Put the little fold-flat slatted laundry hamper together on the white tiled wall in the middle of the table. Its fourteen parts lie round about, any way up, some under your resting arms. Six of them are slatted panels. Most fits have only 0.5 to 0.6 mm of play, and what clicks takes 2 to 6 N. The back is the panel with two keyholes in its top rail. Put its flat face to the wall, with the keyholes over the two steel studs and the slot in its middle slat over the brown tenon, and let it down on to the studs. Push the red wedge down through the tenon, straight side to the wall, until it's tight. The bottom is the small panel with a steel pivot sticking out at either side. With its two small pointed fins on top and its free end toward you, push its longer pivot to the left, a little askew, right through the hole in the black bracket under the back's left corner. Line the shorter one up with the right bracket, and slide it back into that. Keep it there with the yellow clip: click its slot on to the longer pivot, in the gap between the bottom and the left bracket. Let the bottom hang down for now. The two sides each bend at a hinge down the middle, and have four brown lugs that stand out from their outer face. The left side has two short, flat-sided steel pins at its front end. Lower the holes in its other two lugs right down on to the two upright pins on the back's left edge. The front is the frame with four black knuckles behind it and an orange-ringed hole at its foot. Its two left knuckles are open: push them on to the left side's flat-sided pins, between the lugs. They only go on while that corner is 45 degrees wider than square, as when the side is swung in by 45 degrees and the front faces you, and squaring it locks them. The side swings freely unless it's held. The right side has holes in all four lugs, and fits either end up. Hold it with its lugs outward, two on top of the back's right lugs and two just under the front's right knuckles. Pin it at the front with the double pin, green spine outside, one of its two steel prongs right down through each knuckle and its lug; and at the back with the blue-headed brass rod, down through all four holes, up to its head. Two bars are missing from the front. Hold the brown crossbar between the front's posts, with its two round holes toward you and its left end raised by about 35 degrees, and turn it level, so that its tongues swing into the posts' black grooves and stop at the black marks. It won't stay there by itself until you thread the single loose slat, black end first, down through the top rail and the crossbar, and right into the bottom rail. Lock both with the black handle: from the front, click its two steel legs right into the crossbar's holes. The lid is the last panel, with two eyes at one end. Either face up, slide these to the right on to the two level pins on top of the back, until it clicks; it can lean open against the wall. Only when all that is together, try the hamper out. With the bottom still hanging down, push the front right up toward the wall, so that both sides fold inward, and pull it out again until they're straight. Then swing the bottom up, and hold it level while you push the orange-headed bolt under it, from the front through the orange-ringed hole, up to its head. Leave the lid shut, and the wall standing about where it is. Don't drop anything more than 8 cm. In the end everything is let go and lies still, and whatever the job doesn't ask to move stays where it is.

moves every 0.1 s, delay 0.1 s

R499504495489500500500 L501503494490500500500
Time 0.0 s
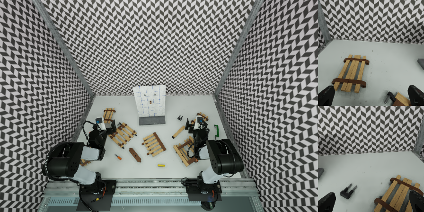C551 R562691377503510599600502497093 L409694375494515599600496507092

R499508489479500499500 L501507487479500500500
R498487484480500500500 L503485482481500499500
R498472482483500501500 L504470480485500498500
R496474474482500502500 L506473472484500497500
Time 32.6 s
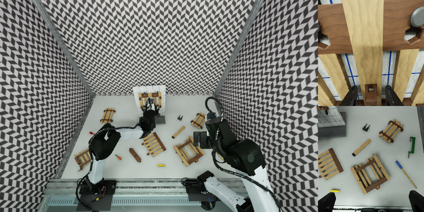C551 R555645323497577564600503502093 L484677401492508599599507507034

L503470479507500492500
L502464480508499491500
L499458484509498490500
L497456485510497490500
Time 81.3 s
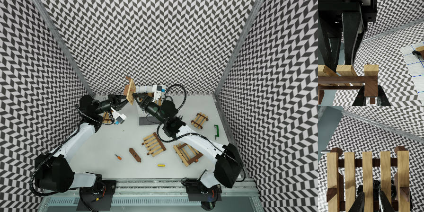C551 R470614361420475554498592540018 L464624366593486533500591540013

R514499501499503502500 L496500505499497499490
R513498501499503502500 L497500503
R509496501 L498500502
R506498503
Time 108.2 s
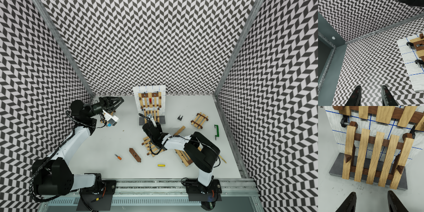C551 R489696369482554582592478534039 L454625364592485536500592540025

R530497416467456464500
R538501408467456468500
R543504404468457471500
R545507403469459476500
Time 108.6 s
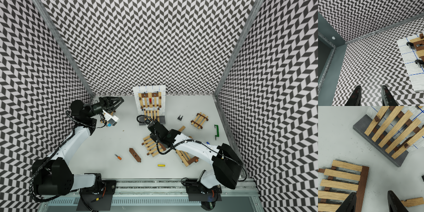C551 R497689347473578556562470573039 L454625364592485536500592540025

R545507404470461480500
R537509410472463486500
R530510414474464491500
R512529431478469495500
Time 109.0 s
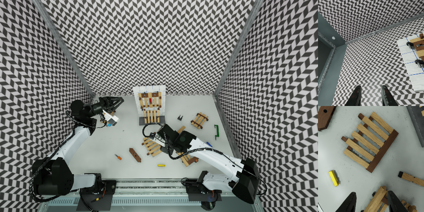C551 R508687323469591527529482594039 L454625364592485536500592540025

R498547445482473497500
R490562464486482497500
R485560481491490498500
R489549489494496498500
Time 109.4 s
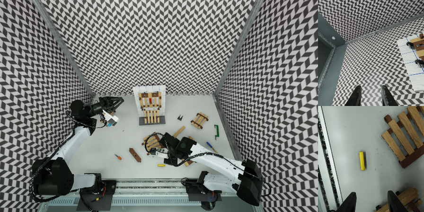C551 R509702310472596507509495599039 L454625364592485536500592540025

R495540490494497497500
R499525491495499498500
R500515492495499499500
R500509492496499500500
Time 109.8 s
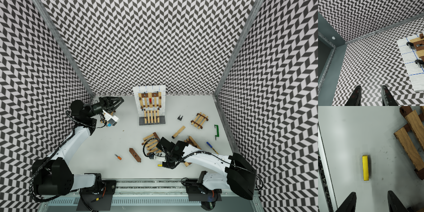C551 R508710310473596505507496600039 L454625364592485536500592540025

R501508491496499499500
R503509490495499498500
R504509490495500498500
R504509491495500498500
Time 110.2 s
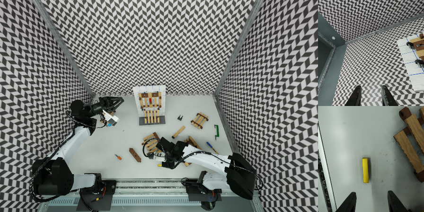C551 R507711309473596504506497600039 L454625364592485536500592540025

R503506493497500498500
R501503496
hold
hold
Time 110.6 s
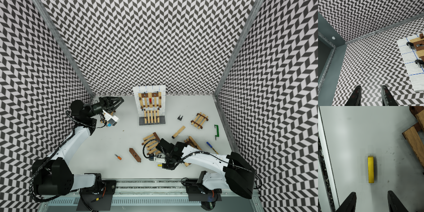C551 R508712308474597502506500600039 L454625364592485536500592540025

hold
hold
R498510500
R496518500500499500500
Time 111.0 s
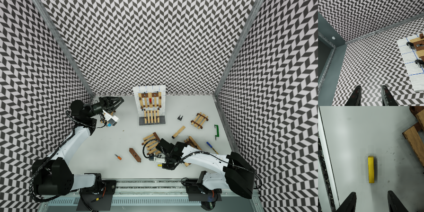C551 R508713307474597502506500600039 L454625364592485536500592540025

R494522500
R493513502
R489507504502499503500
R489506505502499504500
